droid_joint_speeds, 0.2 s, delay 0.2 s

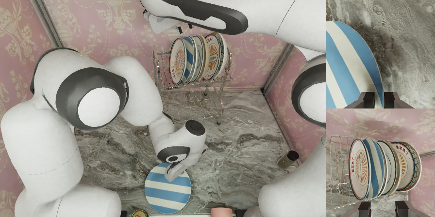R joints 0 16 49 -75 -37 77 80, 517 -9 541, 18 -40 -90, 9 -90 42, 27. L joints -8 17 -43 -153 25 157 -70, 206 -14 66, -10 8 -99, 65 -75 -13, 10. Camera -122 68 871, 64 0 -77, 0 -100 -1

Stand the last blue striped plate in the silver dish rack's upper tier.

[-0.27, -0.65, -0.20, -0.55, 0.53, 0.30, -0.41, 0.59, 0.12, -0.24, -0.22, -0.05, -0.45, -0.03, 0.29, 1.00]
